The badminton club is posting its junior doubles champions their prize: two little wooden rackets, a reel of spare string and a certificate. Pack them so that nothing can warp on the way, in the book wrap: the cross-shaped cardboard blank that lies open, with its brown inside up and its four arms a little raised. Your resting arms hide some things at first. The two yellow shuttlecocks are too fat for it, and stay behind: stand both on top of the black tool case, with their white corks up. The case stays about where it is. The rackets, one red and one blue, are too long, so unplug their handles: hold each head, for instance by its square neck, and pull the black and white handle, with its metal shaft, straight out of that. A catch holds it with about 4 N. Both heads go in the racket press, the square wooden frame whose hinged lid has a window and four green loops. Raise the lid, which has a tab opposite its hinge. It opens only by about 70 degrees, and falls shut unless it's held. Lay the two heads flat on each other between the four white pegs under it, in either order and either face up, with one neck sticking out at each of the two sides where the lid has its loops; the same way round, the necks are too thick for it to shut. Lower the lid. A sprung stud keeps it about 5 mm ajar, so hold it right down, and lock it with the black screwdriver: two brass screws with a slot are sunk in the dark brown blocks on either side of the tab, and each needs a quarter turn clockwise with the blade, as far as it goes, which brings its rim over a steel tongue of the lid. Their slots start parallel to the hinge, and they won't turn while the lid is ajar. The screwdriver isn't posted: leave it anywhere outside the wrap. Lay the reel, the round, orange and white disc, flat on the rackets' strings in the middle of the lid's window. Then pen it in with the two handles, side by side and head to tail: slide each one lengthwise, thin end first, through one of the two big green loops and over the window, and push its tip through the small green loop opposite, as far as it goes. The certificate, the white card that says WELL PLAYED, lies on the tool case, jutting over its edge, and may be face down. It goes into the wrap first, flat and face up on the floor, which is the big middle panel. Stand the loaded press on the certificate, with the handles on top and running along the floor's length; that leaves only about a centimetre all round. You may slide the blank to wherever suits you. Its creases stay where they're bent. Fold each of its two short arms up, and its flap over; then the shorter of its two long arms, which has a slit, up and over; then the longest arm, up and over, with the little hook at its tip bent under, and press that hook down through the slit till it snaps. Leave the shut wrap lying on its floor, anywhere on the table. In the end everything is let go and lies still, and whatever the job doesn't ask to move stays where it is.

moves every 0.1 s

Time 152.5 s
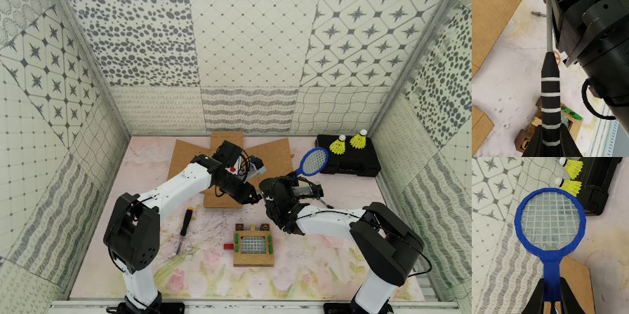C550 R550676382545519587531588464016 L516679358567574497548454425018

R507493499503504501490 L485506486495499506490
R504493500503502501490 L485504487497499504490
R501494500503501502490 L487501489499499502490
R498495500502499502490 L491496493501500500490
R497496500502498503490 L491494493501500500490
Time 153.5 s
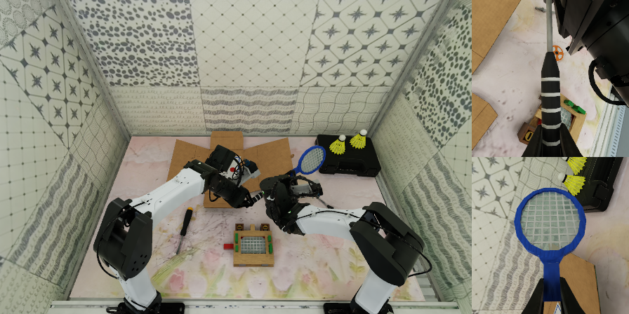C550 R549675383543519588530589466016 L511681356567574500549456425018

R503498499 L488497498
R504499498 L490495498
R504500498 L494491498
R504500498 L498489498
R504501498 L499488498501502498490
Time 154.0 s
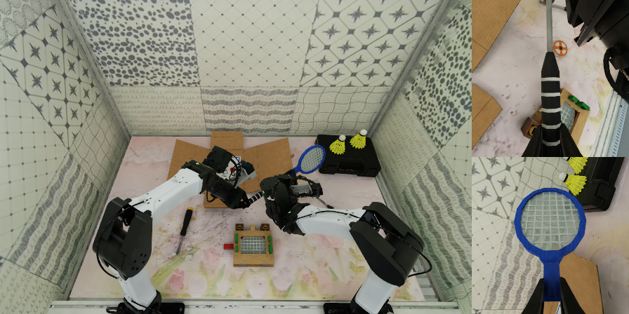C550 R549674383543519589530589467016 L509683356566575499550455426018

R504501498 L499488498
R503500498 L499488498
R503498499 L500487500502501497490
R502497500 L501487501502501497490
R502497499 L502489501502501498490
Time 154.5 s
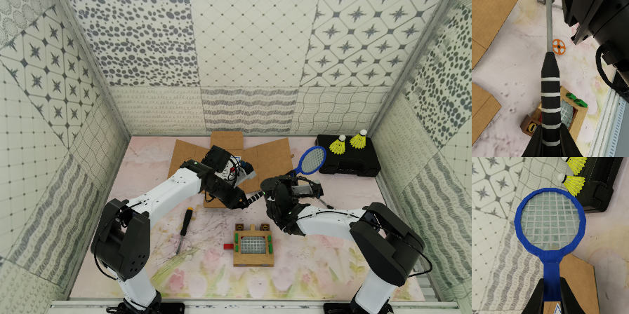C550 R550675382543519588531589466016 L508681355566575498549455425018

R501498499 L502493501
L501498501
hold
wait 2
R493494492497484492490 L484505498503499503490
R486488484494468483490 L467509495505498507490
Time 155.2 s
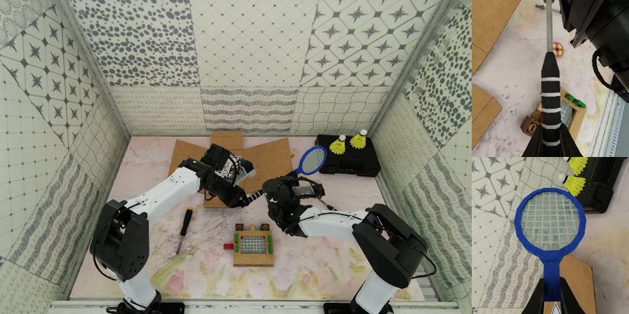C550 R550675382542519589533588466016 L508679356567574499548456424018

R487482464493453479490 L445512490506495510490
R486475452494444480490 L431517486506492513490
R485479443497438483490 L425520485506492514490
R481488438498434484490 L425522484507492514490
R477499435502431483490 L426525486507493514490
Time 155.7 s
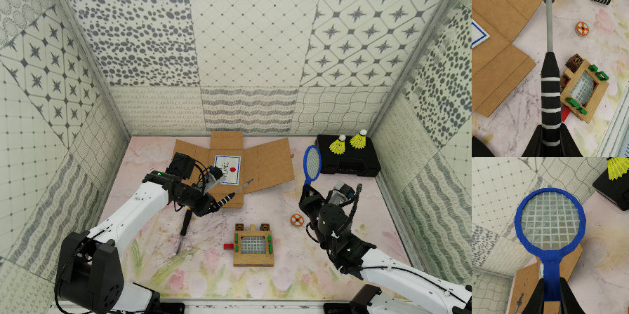C550 R555664360485518597564577496016 L481681352558580515560469427018

R474505431504428482490 L427528486507493514490
R481513433507431479490 L429531487507494514490
R489517432510433477490 L430534488507494514490
R501537429509436472490 L430536488507495514490
R509552423510438469490 L431538490508495514490
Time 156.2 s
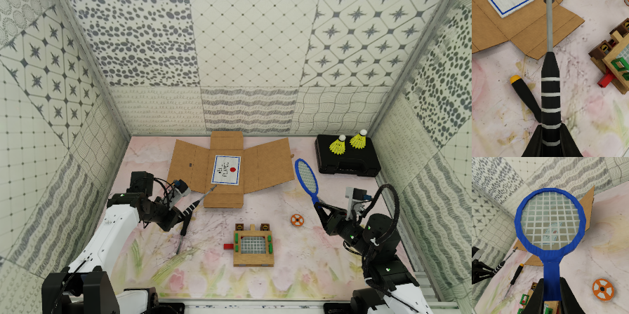C550 R561669345444525579574558534016 L452690347545584530574485434018

R514544432512440470490 L431539492508495515490
R515527442513442474490 L432540492508495515490
R517520460513440482490 L432540491506492513490
R526523477512439487490 L431541489504489512490
R527537485508440493490 L450545487500491508490
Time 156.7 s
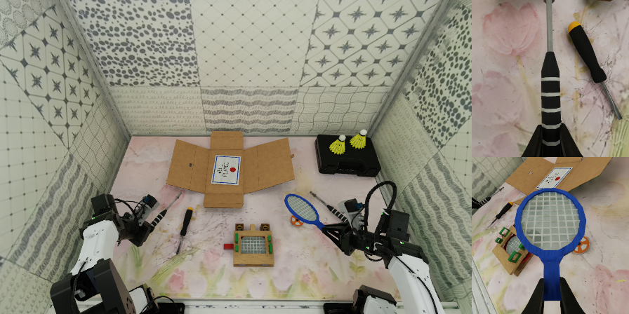C550 R568685335429551549569539561016 L424702344527586544585500447018

R524553488503439497490 L470549485496495504490
R517553489501444503490 L489543488495499502490
R510551489500450507490 L497536491496500501490
R504536488502462509490 L498523494
R498516487503475509490 L499516494
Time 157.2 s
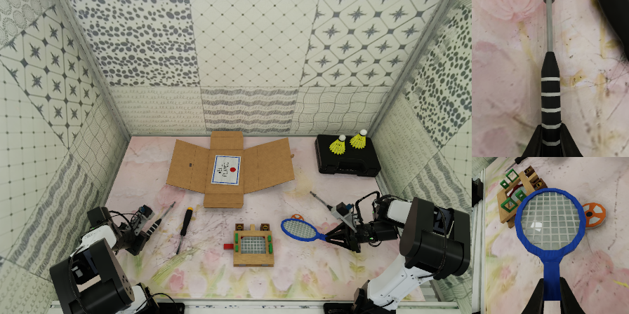C550 R575705335417555507534541585016 L419713341525587543586501449018

R494493488504488507490 L499512494497499501490
R493485493501496507490 L500512492496499500490
R493486495497500508490 L501513491495499499490
R493487496495501508490 L502513491495499499490
R493487496494502508490 L502511492496499499490
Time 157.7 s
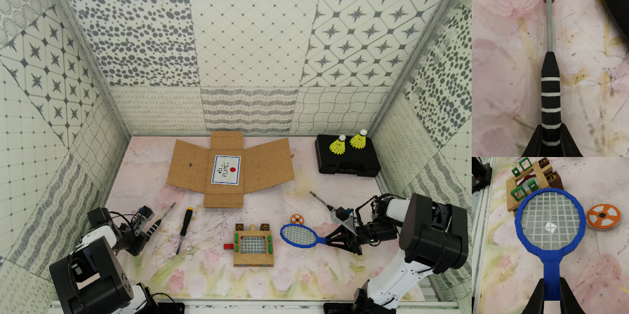C550 R575705333416554502525535590016 L419715341525587542586500449018

R494488497494503507490 L501507494
R494490498494503507490 L500503497
R495493498495503506490
R497496500497502504490
R498499500498502502490
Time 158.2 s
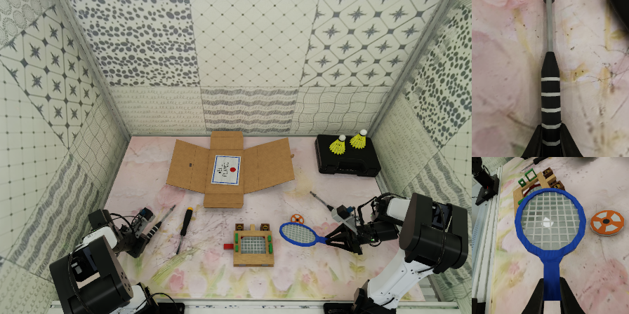C550 R573702332413550502525540588016 L419716340524588541586500449018

hold
hold
hold
R500502499
hold
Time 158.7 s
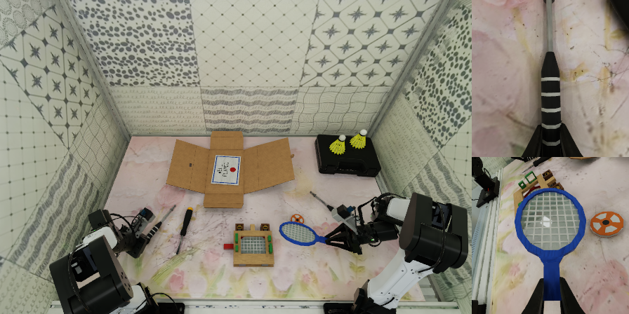C550 R573702332413549502525540588016 L419716340524588541586500449018

hold
hold
hold
hold
hold
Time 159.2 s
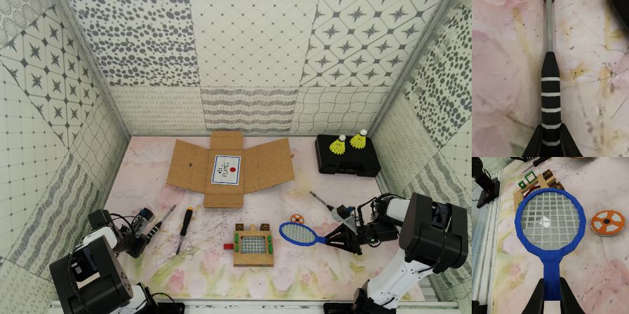C550 R573702332413549502526541588016 L419716340524588541586500450018

hold
hold
hold
hold
L500500500500500500522
L500500500500500500522
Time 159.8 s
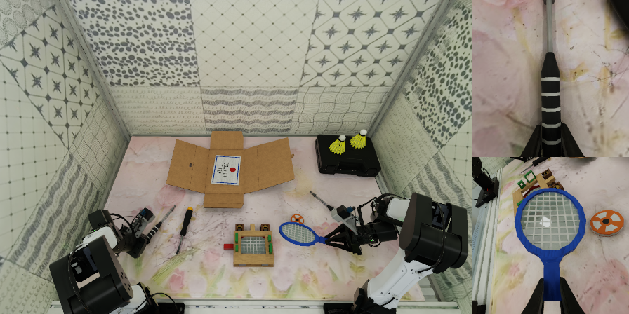C550 R573702332413549503526541588016 L419716340524588541586500450020

L500500500500500500519
hold
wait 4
L498486497
L496472493
L494458491
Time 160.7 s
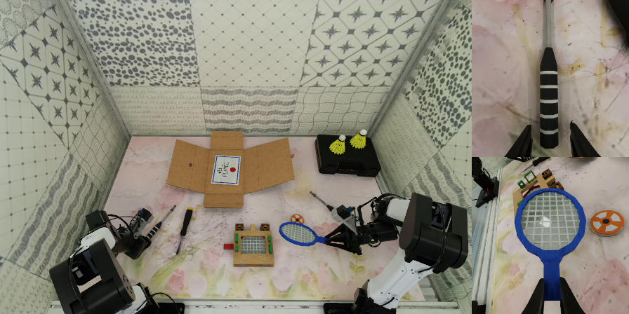C550 R573702332413549503526541588016 L418713338524588540587499451038

L493450492
L507465489491487499500
L521482486481472496500
L544487491479471498500
L554484498481473501500
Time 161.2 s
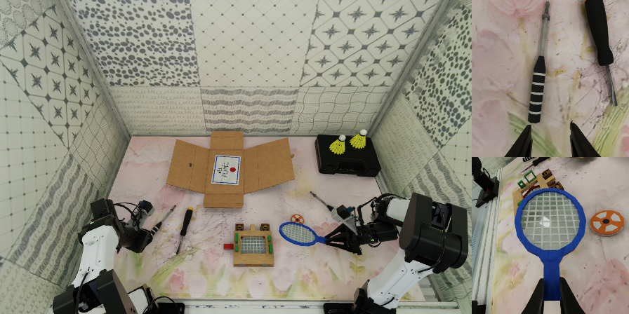C550 R573702332413549503526541588016 L423703336519592534592495462038

L559477505486477504500
L558474510488478506500
L558476511488478506500
L560479511487479506500
L560484509487479507500
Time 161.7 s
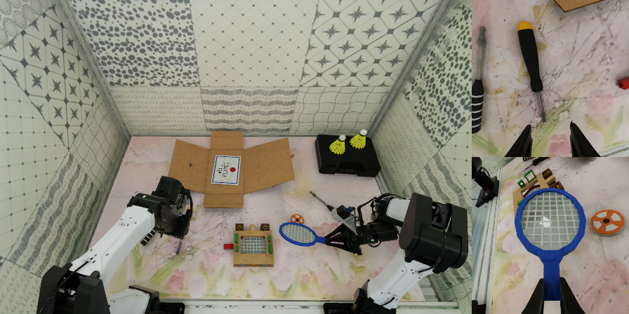C550 R573702332413549502526541588016 L457695339513598516596492472038

L561486508487480507500
L561490507486480508500
L560493506486481508500
L559495503485482509500
L558497500484483510500
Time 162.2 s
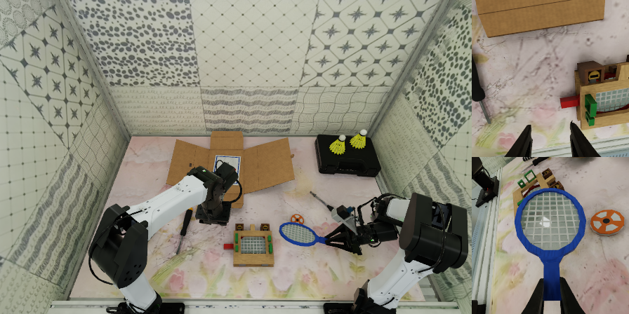C550 R573702332413549502526541588016 L486693344505600499599495488038

L561498502485485510500
L564500505487487509500
L558501508491491505500
L550501510495493503500
L525499503497495503500
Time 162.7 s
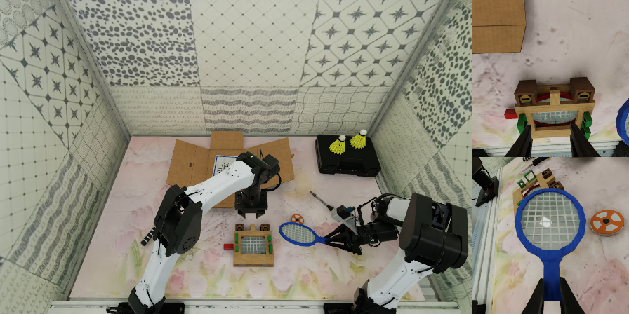C550 R573702332413549503526540588016 L513695352503599489600496498038

L509497498498497504500
L497497491497498505500
L496497493498499504500
L498498495499500503500
L499499496500500503500
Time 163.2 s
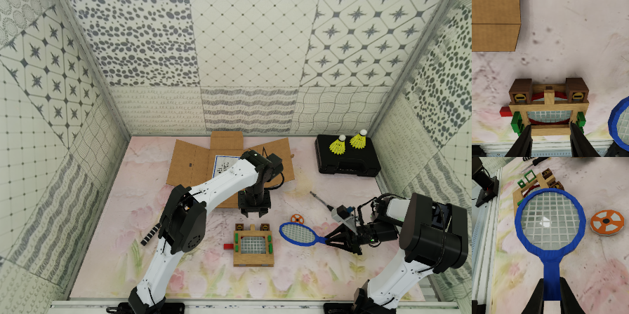C550 R573702332413549503526540588016 L514695351502599487600498501038

L500499497
L500499498
hold
L498501501
L498501502
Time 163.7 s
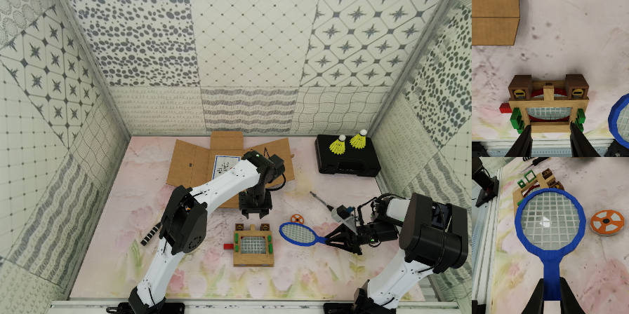C550 R573702332413549503526540588016 L514694350501599486600499501038

L499501502
hold
hold
hold
hold
L505512503502500497500
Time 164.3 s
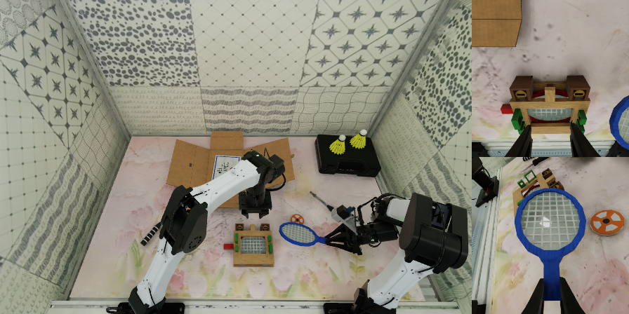C550 R573702332413549503526540588016 L514694350500599487600500501038

L509523506504500495500
L508522505504500496500
L505519503503500496500
L504515501502500497500
L500516497
